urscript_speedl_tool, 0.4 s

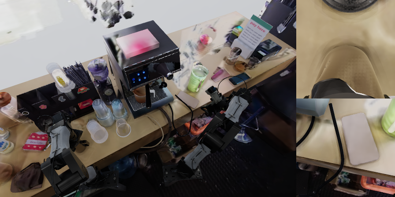R 341 793 469, -46 72 52, 76 1 65, 92. L -428 881 264, -16 99 1, 17 2 99, 69. Camera 959, -1 84 54, 100 1 0

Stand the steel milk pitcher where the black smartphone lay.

speedl(in_tool([0.000, 0.000, 0.000, 0.00, 0.00, 0.00]), a=5) # right
rq_move(0) # right
speedl(in_tool([0.003, 0.002, -0.001, 0.01, -0.01, 0.00]), a=5) # left
rq_move(83) # left
